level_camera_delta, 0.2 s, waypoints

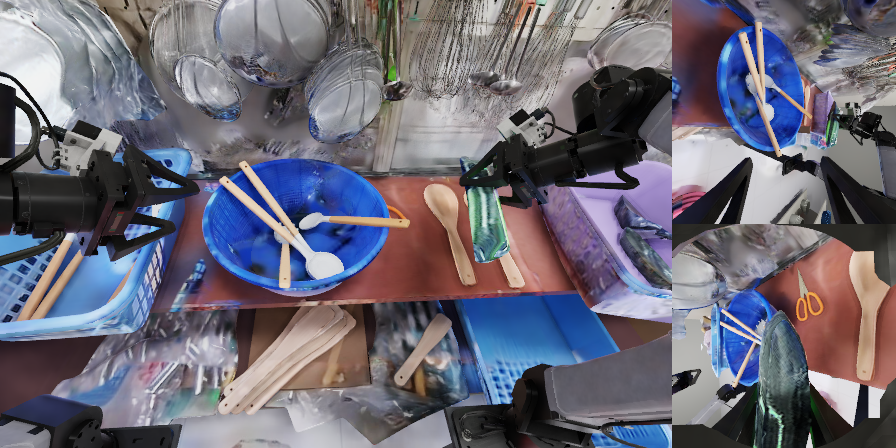R 240 328 392, -64 69 35, 74 67 5, 47. L -192 279 279, 62 56 55, 61 -79 11, 73. Camera 558, 2 74 68, 100 -3 0

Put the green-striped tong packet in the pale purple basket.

R571508486495492481456 L500505492495502501501
